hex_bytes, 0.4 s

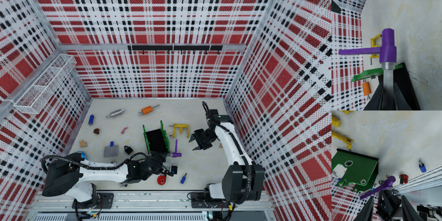R 147 711 356, -49 87 1, 40 23 -89, 40. L -2 767 322, 53 52 67, -9 82 -56, 13. Camera 879, 0 76 65, 100 0 0

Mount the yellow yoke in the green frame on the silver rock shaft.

7B081687483E6D49BA9077FB7FA7FF7FF8047F4FFF
